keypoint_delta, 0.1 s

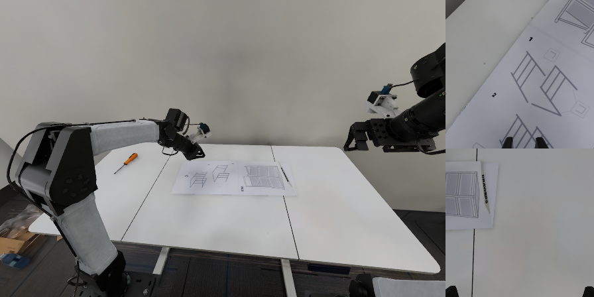R 371 256 315, 5 88 48, 100 -1 -9, 95. L -111 421 511, 50 78 39, 55 6 -83, 18. Camera 567, -3 61 79, 100 4 0

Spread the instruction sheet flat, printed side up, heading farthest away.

L530513527516489493531486491
